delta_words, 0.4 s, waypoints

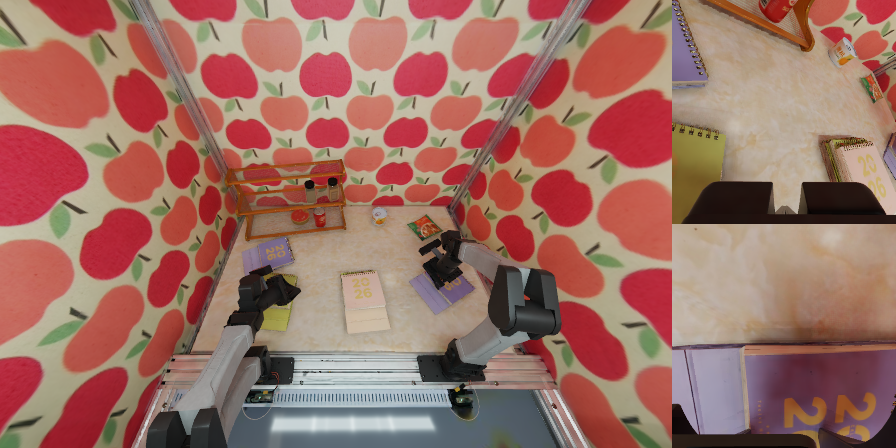R 433 776 335, 5 99 11, 88 -10 46, 57. L -145 727 288, 52 48 70, 77 -63 -14, 0. Camera 799, 0 76 65, 100 1 0

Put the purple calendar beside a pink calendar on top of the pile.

R right 7 down 13 away 3 tipaway 3 ccw 1 tipright 6 close 14 L right 0
